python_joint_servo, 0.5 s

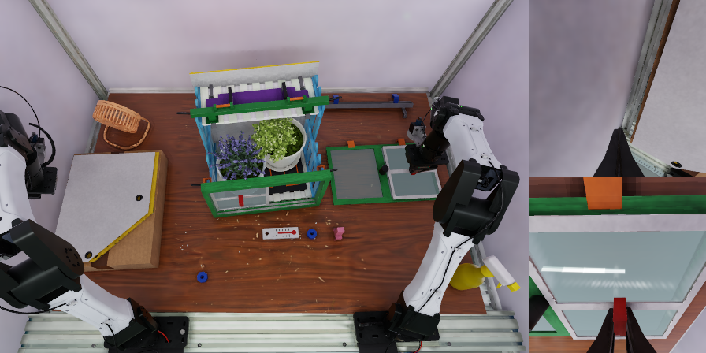R joints -18 134 111 -70 1 -19, 418 -436 30, -5 0 -100, 3 -100 0, 12. L joints 32 107 100 -71 -23 25, 303 565 170, -7 43 -90, 12 -89 -43, 0. Camera 9 11 875, 42 0 -91, -2 -100 -1
right.servo_j([-0.313, 2.331, 1.936, -1.229, 0.009, -0.326])
right.gripper.move(0.012)
left.servo_j([0.559, 1.871, 1.742, -1.247, -0.402, 0.445])
left.gripper.move(0.000)

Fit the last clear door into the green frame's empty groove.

right.servo_j([-0.277, 1.886, 1.602, -1.093, -0.068, -0.282])
right.gripper.move(0.000)
